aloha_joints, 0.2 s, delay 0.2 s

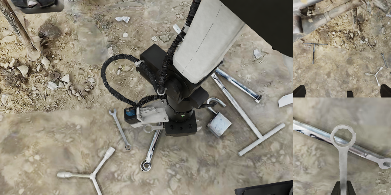R joints 36 127 45 -9 0 -50, 215 -125 55, -2 -2 -100, 100 -8 -2, 8. L joints 12 76 98 -84 6 12, 273 321 509, 47 -1 -88, -3 -100 0, 94. Camera 0 -5 698, 42 -9 -90, -15 -99 3
[0.217, 1.331, 1.703, -1.462, 0.108, 0.214, 1.00, 0.629, 2.221, 0.783, -0.159, 0.000, -0.868, 0.08]

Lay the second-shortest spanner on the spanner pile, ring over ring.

[0.217, 1.331, 1.703, -1.462, 0.108, 0.214, 1.00, 0.758, 2.159, 0.747, -0.121, 0.021, -1.622, 0.00]
